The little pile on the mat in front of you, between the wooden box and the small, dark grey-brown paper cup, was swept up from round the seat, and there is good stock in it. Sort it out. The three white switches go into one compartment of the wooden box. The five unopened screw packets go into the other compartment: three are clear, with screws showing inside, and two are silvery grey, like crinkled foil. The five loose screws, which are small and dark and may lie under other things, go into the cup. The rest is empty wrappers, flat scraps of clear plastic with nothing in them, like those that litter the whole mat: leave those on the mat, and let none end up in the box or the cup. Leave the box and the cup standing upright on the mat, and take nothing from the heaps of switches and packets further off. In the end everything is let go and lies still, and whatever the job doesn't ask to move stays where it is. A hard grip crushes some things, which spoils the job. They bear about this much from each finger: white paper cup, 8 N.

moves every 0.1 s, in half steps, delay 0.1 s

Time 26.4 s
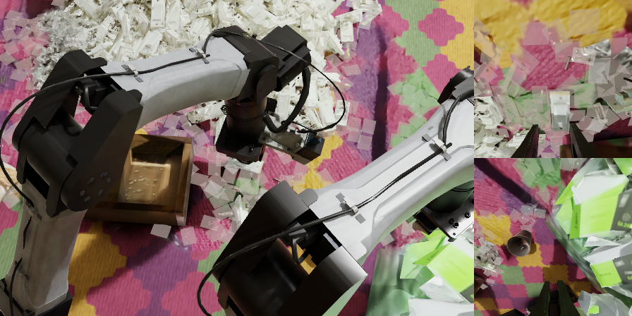C563 R559674317499600497562498421009 L507706362501600503466503406033

L499510496499500503500
L496522493495500506500
L493530492492500509500
L491534492492500509500
L494526494494500506500
L494518495495500504500
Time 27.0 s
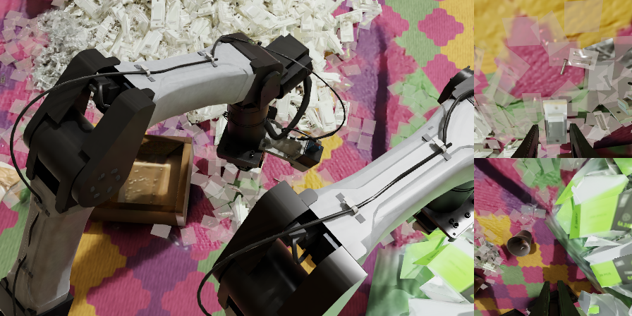C563 R559674317499600497562498421009 L506711361497600499466498406033

L495512497
L497510497
L497506499
L497504499
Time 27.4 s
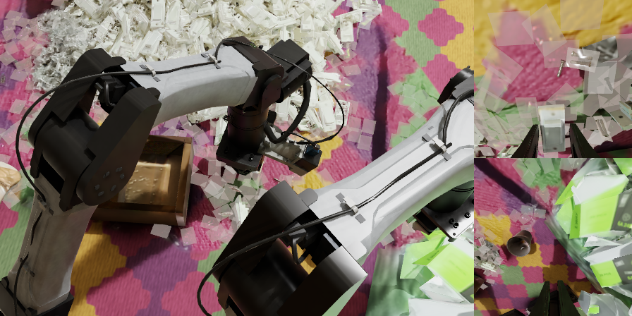C563 R559674317499600497562498421009 L506713361496600498466497406033

hold
hold
hold
hold
L500502500498498501467
